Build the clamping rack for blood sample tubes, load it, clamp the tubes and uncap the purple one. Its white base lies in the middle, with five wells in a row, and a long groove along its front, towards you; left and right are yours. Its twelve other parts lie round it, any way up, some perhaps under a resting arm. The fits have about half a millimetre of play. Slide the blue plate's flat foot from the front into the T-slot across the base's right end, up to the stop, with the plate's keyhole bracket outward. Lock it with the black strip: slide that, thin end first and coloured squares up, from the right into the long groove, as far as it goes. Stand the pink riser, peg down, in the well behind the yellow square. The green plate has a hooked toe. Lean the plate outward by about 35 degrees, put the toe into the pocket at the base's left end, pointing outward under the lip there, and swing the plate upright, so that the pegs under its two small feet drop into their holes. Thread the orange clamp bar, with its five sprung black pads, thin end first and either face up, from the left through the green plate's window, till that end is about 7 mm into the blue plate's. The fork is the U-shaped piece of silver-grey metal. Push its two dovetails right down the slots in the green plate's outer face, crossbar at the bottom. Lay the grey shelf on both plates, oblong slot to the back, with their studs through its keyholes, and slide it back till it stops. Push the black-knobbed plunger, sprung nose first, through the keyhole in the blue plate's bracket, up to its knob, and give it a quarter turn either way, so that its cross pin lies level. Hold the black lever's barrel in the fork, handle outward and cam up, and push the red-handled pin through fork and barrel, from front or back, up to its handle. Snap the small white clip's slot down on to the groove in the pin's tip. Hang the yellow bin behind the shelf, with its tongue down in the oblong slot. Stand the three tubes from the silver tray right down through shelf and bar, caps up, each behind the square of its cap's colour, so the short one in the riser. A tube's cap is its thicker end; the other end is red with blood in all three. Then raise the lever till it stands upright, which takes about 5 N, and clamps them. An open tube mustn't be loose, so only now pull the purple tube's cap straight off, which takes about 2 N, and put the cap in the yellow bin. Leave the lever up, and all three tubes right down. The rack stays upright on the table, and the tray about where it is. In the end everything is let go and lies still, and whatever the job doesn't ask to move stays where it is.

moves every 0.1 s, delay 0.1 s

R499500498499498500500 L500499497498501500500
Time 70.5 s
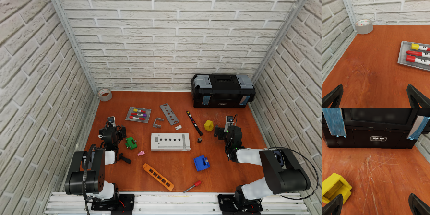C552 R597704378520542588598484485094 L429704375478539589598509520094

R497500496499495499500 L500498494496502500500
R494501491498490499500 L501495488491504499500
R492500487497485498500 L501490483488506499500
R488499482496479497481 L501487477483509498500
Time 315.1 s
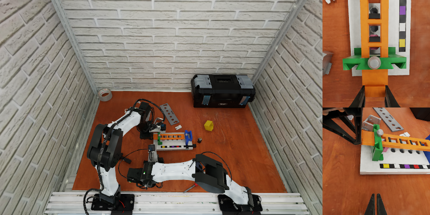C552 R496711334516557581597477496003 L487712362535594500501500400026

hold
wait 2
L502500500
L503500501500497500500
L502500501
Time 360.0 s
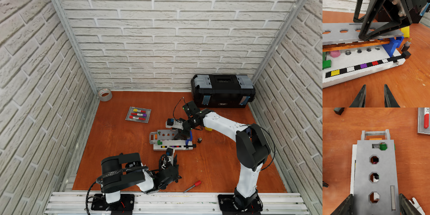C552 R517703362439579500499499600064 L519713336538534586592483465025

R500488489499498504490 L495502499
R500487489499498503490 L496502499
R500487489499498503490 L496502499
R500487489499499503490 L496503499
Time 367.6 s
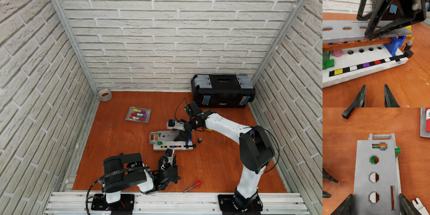C552 R518701359436577499498500600064 L517713336537533587593485466025

R498505503
R498505503
R498504503
R498504503
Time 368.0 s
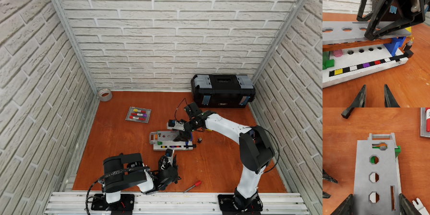C552 R518701359436577499498500600064 L517713336537533587593485466025

R498504503
R498504503
R498504503
R498504503
R498505502
R499505501
R499505501
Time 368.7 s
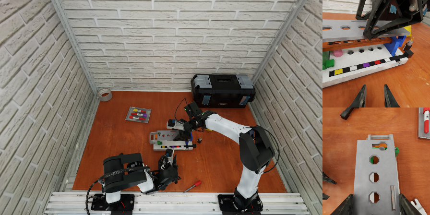C552 R517701360435576500498498600064 L517713336537533587593485466025

R500505500
R500505500
R500505500
R500505500
R500505500
R500505500
R500505500
R500505500
R500504500
R500503500
hold
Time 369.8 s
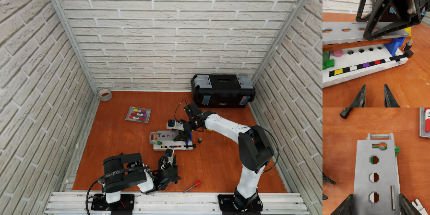C552 R517702360436577499498499600064 L517713336537533587593485466025

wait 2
R499503500
R498505500
R499505500
R499504499
R499502499
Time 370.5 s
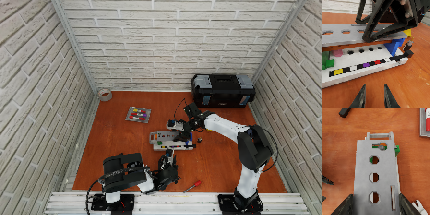C552 R517703360436577499498499600064 L517713336537533587593485466025

hold
hold
R499503498
R499506498
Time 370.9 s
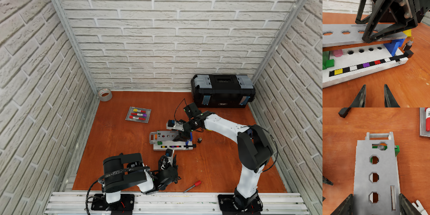C552 R517703360436576500498499600064 L517713336537533587593485466025

R499505498
R499503499
hold
hold
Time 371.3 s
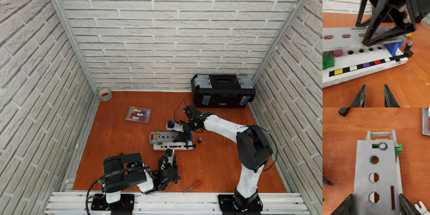C552 R517705360436577499498500600064 L517713336537533587593485466025

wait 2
R500502500
R500503500
R500503500
R500503500
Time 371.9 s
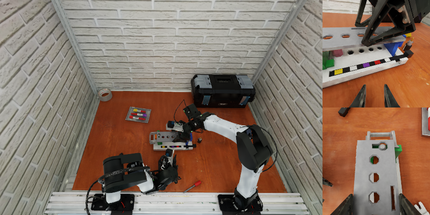C552 R517705360435576500498499600064 L517713336537533587593485466025

R501503500
R501503500
R501503500
R501502499
R500502499
R500502499
R501502499
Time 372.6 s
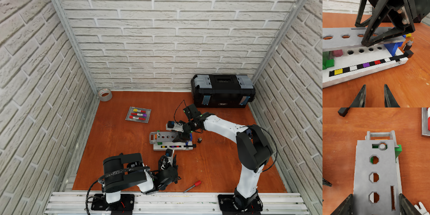C552 R517705360435576500498499600064 L517713336537533587593485466025

R501502500
R501502499
R501502499
R501502499
R501502499
R501502499
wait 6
R500502499
R501503499499499499490
R501505498
R502507498499499498490
R503509498
R504511497498500497490
R504513497497500497490
R504513497497500497490
R504509499498500497490
R505509499498500497490
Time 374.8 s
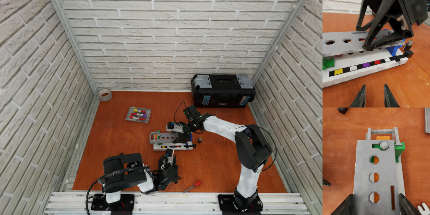C552 R517707359436577499498500600064 L517713336537533587593485466025

R505509499498500497490
R505509499498500497490
R505509499498500497490
R505509499498500497490
R504509498498500497490
R504509498498501497490
R504509498498501497490
R504509498498501497490
R504508499498500497514
R504507499498500498510
R502504499499500499509
R500495501
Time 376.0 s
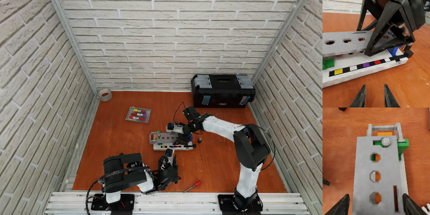C552 R517710358437578496498503600074 L517713336537533587593485466025

R497488505504500502500
R497487506505500502500
R496488510505500502500
R496489513506500502500
R496489517506500502500
R496488520506500502500
R496486521506501502500
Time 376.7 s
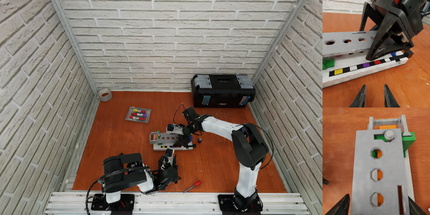C552 R517712358438578495497504600074 L517713336537533587593485466025

R496484520506500503500
R498485520505500502500
R499485520505500502500
R499486519505500502500
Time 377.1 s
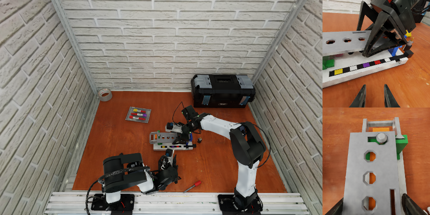C552 R517712361438578496497503600074 L517713336537533587593485466025

R498486517505500502500
R498485516505500503500
R498485514505501503500
R498485513505501503500
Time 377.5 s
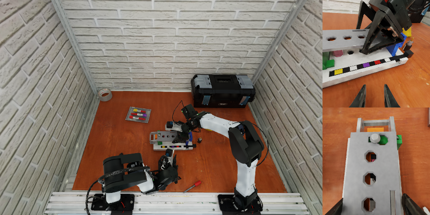C552 R517712363438578496497503600074 L517713336537533587593485466025

R498485512504500503500
R498485512504500503500
R498485512504500503500
R497484511505500503500
R497484511505500503500
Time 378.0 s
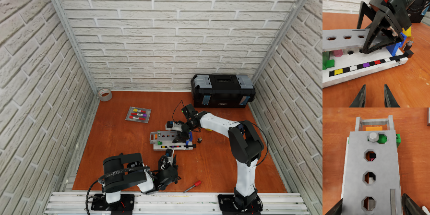C552 R517712363438579496497503600074 L517713336537533587593485466025

R497486509504500503500
R497487508504500502500
R497487508504500502500
R498487508504500502500
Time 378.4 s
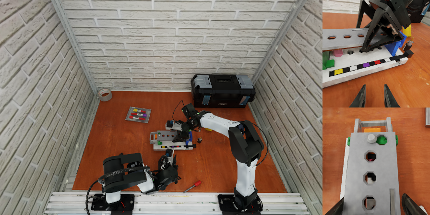C552 R517711364438578496497502600074 L517713336537533587593485466025

R498488507504500502500
R498488507503500502500
R498488507503500502500
R498488507503501502500
R498489507504501502500
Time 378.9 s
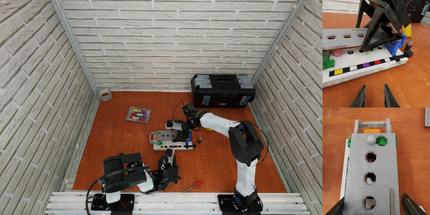C552 R517711364438578497497502600074 L517713336537533587593485466025

R498489507504500502500
R498489507503501502500
R498489507503501502500
R498489507504501502500
R498489507504500502500
R498489507503500502500
R498489507503501502500
R498489507504501502500
R497489507504500502500
R497489508503501502500
R496489509503501502500
R495489510504500502500
R496489511504500502500
R497489512504501503500
R498489513504501503500
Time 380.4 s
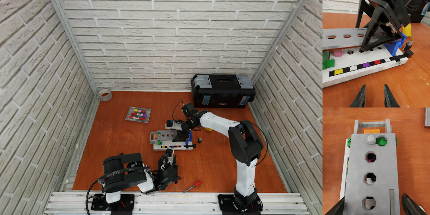C552 R517711364438579496497503600074 L517713336537533587593485466025

R498489513504501503500
R498489513504500503500
R498489512504500503500
R498488512505500503500
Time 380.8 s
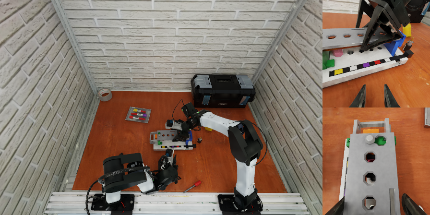C552 R517711365438578496497503600074 L517713336537533587593485466026

R498488512505501503500
R498488512505501502500
R498489512505501502500
R498488512505501502500
R498488512505501503500
R498489512505501502500
R498488512505501502500
R498488512505501502500
R498489512505501502500
R498488512505501503500
R498488512505501503500
R498488512505501502500
R498488512505501502500
R498488512505501502500
R498488512505501503500
R498488512505501503500
R498489511505501502500
R498489511505501502500
R498489511505501502500
R498489511505501502500
R498489511505501502500
R498490511505501502500
R498490511505501502500
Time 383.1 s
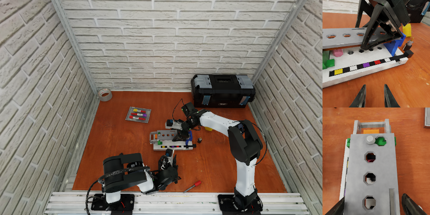C552 R517711365438578495497503600074 L517713336537533587593485466026

R498491510505501502500
R499496503502501501500
R500501496500500500500
R500501496500500500519
R500501496500500500519
R501501495499500500511
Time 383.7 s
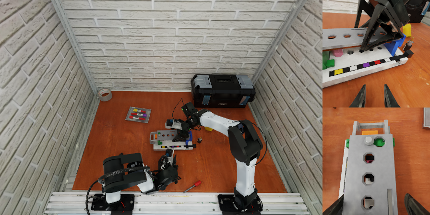C552 R516710365438578496497502600087 L517713336537533587593485466026

R502502493
R502502492
R503502492
R504500492
R506498492
R510492492
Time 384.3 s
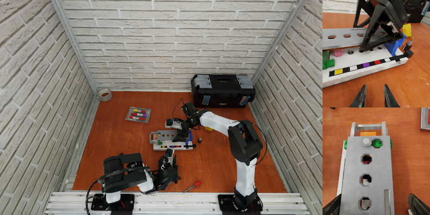C552 R516710366437578497497501600092 L517713336537533587593485466026

R514487492
R516479491
R515472491
R513468490499499500500
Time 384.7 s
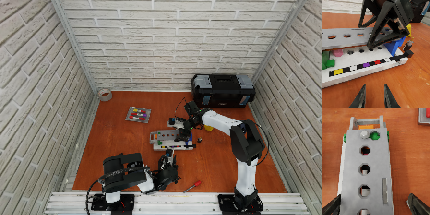C552 R520709367438579497499503600092 L517713336537533587593485466026

R510469489
R515474486497503499500
R520479484496507499500
R532485481495513497500
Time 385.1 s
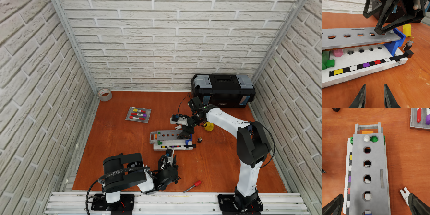C552 R524701367438579500500501600092 L517714336537533587593485466026

R542492478494518496500
R532498482494515496500
R532499484495516496500 L502495501499500501500
R534501485495518496500 L503490502
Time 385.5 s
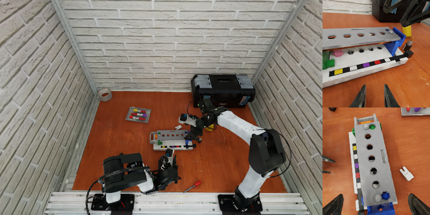C552 R535697364440580507515502599092 L517714336537533587593486466026

R532503483494516496500 L504488502498500501500
R536499485495518496500 L510475505497500500500
R537499486495520496500 L514468507495500501500
R533503483494517497500 L513471507495500502500
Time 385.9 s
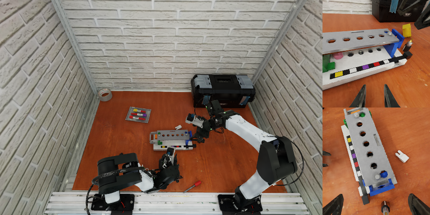C552 R545696361445582515532504595092 L519710336536535586593487466026

R532502484495517497500 L514472507492501504506
R531503484495516497500 L512477509489501508506
R533504482494517496500 L515473510488501509500
R536503482494518496500 L520471511486501509500
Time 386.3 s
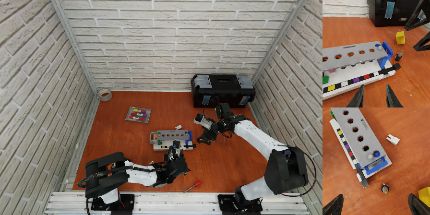C552 R555695359450584523548504588092 L526699339536540584593486467031

R538504480493519496500 L521476511484502511500
R535505480493518496500 L518485510484502512500
R536506478492519496500 L520499511482502515500
R538506478492520496500 L522511511479502518500
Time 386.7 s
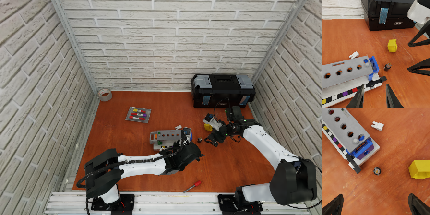C552 R567694357458585531563504577092 L536686345535549579594485468031

R533507479492517496500 L519513509481502516500
R534507478492517496500 L518517510481502514500
R535507477492518497500 L518523509480501514500
R532508477493516497500 L517523509482501512500
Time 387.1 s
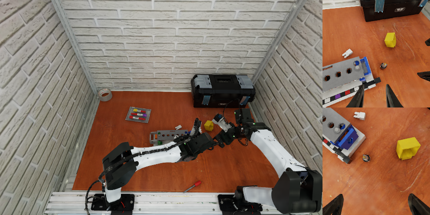C552 R578693355467587535577503564092 L545687350529565570595491469031

R533507478493517497500 L516531508483501511500
R531507478493517497500 L512536505484501511500
R530508478492516497500 L514534507485501510500
R533508477492518497500 L512535507487500508500
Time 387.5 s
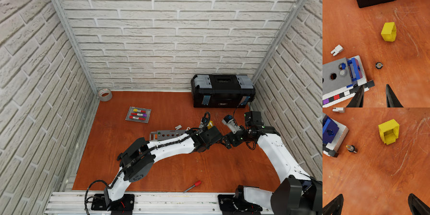C552 R590692352476589539587502549092 L554695353523577560595496469031

R531507478493517498500 L507533505489500507500
R529507478493516498500 L504528503490500506500
R518508481494511499500 L502518502493500504500
R513508483494509499500 L501512502494499503500
